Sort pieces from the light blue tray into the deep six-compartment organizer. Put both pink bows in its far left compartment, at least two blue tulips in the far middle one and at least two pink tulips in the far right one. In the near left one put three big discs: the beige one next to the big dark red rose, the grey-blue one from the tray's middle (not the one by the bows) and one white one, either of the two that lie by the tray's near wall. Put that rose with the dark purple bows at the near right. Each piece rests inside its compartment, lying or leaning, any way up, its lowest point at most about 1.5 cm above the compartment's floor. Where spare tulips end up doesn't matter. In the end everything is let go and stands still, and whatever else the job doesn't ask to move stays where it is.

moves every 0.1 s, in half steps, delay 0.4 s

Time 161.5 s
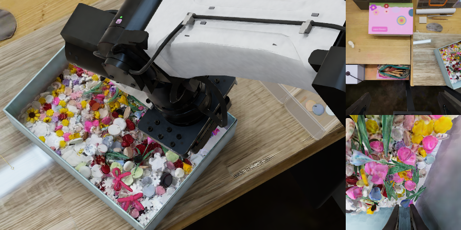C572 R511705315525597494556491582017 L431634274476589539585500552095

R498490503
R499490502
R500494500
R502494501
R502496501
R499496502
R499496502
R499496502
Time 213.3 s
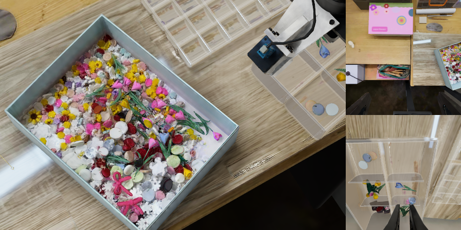C572 R546695343505600504436500577015 L431634274476589539585500552095

R512536501499498494500
R512536501499498494500
R513534500499498494500
R513528500498498493514
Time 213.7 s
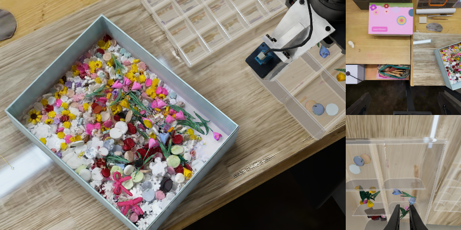C572 R546699343505600505436499577015 L431634274476589539585500552095

R513524500498498493507
R513520500498498493500
R514520498498498493500
R512518497498498493500
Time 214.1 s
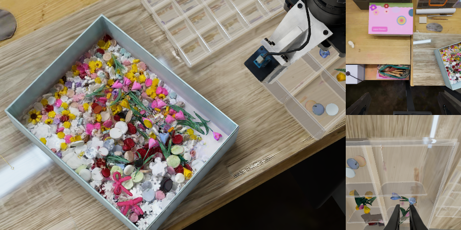C572 R546702344505600505436499576017 L431634274476589539585500552095

R512518497498498493500
R514518498498498493500
R514518498498498493500
R512518497498498493500
